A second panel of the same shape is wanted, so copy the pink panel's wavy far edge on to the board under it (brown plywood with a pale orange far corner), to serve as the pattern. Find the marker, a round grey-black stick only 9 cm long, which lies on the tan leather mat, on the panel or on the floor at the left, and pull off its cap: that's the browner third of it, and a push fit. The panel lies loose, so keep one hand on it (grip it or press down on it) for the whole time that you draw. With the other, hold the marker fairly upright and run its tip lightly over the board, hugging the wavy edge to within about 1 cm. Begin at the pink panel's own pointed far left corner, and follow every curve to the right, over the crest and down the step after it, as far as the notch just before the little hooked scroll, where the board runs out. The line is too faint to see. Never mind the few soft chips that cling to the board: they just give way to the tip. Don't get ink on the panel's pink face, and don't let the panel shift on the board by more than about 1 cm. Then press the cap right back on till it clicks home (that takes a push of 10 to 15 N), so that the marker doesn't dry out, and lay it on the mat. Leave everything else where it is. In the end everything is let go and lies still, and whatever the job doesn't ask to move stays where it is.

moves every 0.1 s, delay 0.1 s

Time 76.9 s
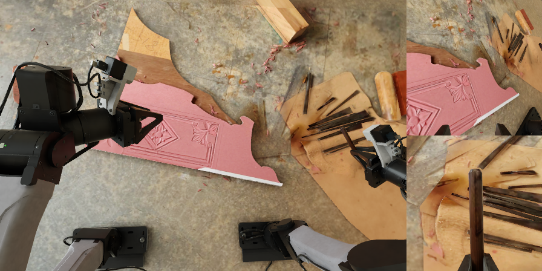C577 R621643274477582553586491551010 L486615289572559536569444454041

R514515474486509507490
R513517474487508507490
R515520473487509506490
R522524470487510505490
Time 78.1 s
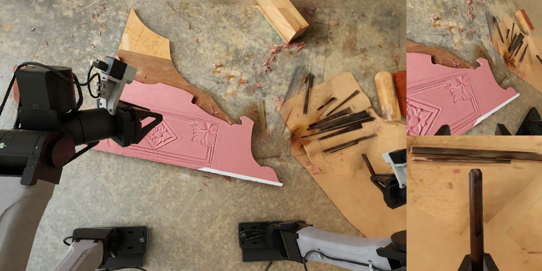C577 R645659257490590542593494535010 L486615289572559536569444454041

R482525482498498508490
R478526483498498510490
R477523486498498511490
R477521489498498511490
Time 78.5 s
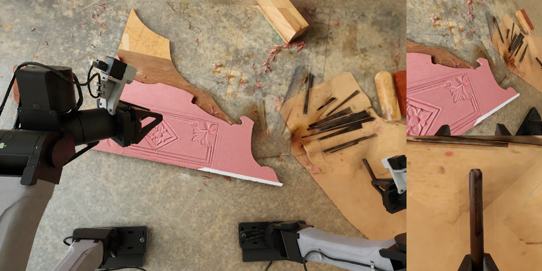C577 R646663254492590542593492536010 L486615289572559536569444454041

R477521492498498511490
R475521492498498511490
R475522492497499511490
R475521492497499511490
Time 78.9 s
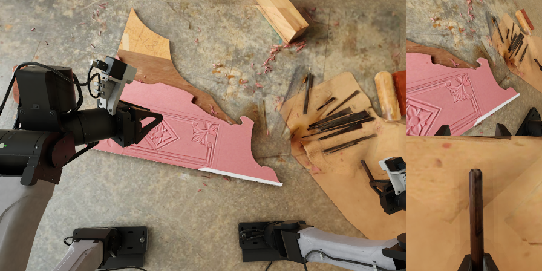C577 R646666253492590542593491536010 L486615289572559536569444454041

R475518492497499511490
R475516492498499512490
R474514493498499512490
R474514493498499512490
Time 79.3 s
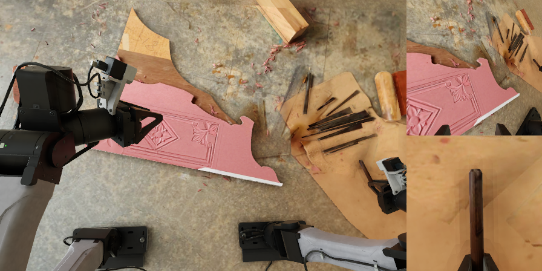C577 R647667253492591542593491536010 L486615289572559536569444454041

R474513493498499512490
R474513493498499512490
R476510493498499511490
R480506494498499509490
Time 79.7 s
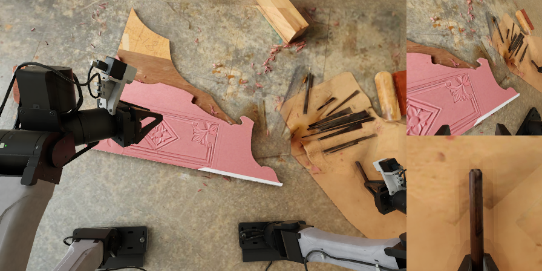C577 R644670252488591541593495537010 L486615289572559536569444454041

R485501496499499507490
R489500498499500505490
R493500499499500503490
R497500499
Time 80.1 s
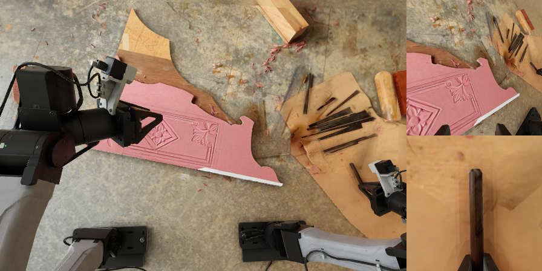C577 R641670251483590540593501538010 L486615289572559536569444454041

hold
hold
hold
hold
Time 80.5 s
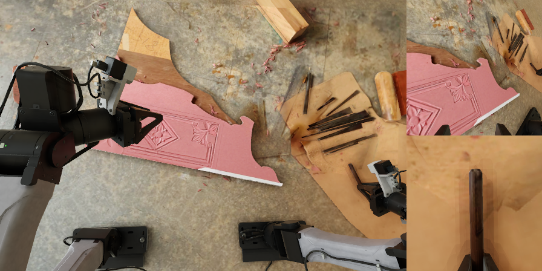C577 R640670251483590539593502538010 L486615289572559536569444454041

R501498501500500500518
R500497501500500500518
R500493501500500500524
R501488501500500499510
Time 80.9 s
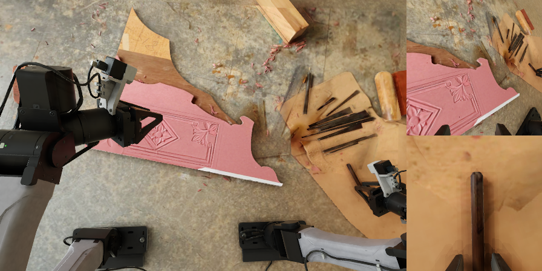C577 R640670251482590539593502538031 L486615289572559536569444454041

R502474501500500499510
R504459501501500498505
R507441502501500496500
R508429502501500495500
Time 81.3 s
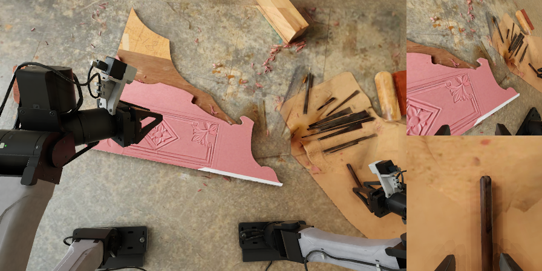C577 R639665251479590538592506538041 L486615289572559536569444454041

R505444502501501495500
R500464501
R496482501
R499487501
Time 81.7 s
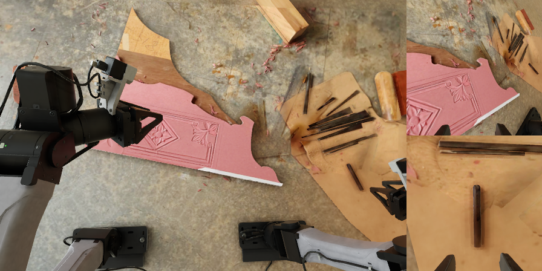C577 R640654251480590539592504538041 L486615289572559536569444454041

R503487502
R504487502501500497500
R505488502501500496500
R505489502501500496500
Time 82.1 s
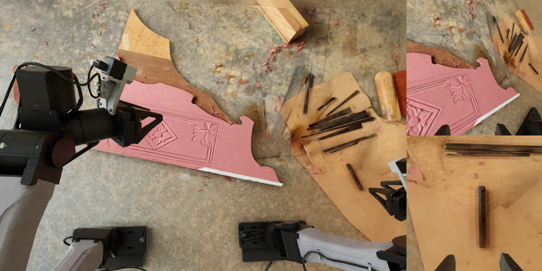C577 R639653251480590539592504538041 L486615289572559536569444454041

R504492502501500497500
R502497502
R502500501
hold
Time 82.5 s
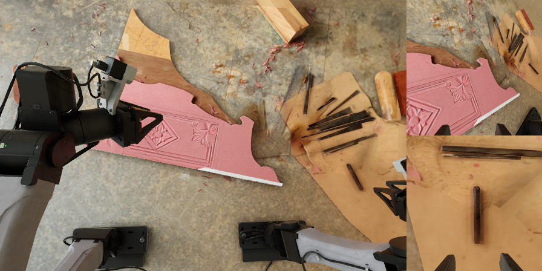C577 R640650251483590539593501538041 L486615289572559536569444454041

hold
hold
hold
hold
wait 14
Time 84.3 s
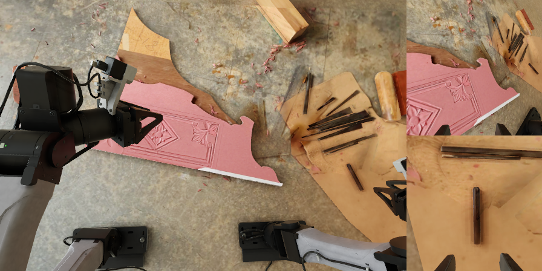C577 R640650251483590539593501538041 L486615289572559536569444454041

done
